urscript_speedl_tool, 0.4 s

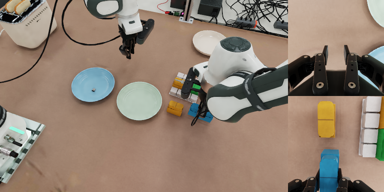R 231 659 357, 1 100 1, 40 -1 92, 32. L -61 609 631, 0 100 0, -41 0 -91, 34. Camera 719, 0 84 55, 100 0 0

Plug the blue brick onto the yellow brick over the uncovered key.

speedl(in_tool([0.089, 0.156, -0.089, -0.01, 0.01, 0.04]), a=5) # right
rq_move(254) # right
speedl(in_tool([0.000, 0.000, 0.000, 0.00, 0.00, 0.00]), a=5) # left
rq_move(158) # left
